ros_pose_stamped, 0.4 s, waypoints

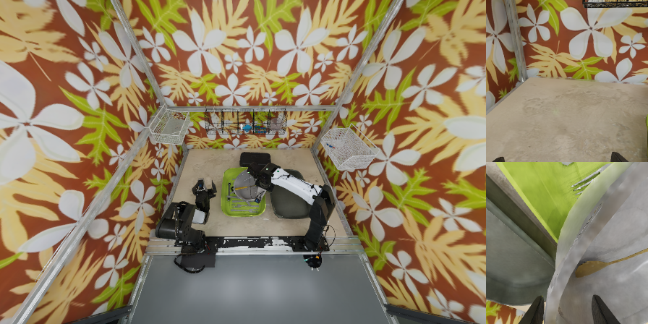R 287 -72 152, 29 -14 -95, 47 88 1, 42. L 339 313 111, 97 19 -18, 19 -98 -1, 93. Camera -119 64 893, 63 0 -78, -1 -100 0
right_pose: {position: {x: 0.2871, y: -0.0723, z: 0.1516}, orientation: {x: 0.241, y: 0.957, z: -0.034, w: 0.159}}
right_gripper: {position: 0.0420}
left_pose: {position: {x: 0.3393, y: 0.3132, z: 0.1109}, orientation: {x: -0.763, y: -0.070, z: -0.639, w: 0.063}}
left_gripper: {position: 0.0932}

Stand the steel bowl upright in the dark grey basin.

right_pose: {position: {x: 0.2994, y: -0.0766, z: 0.1297}, orientation: {x: 0.249, y: 0.953, z: -0.039, w: 0.168}}
right_gripper: {position: 0.0421}
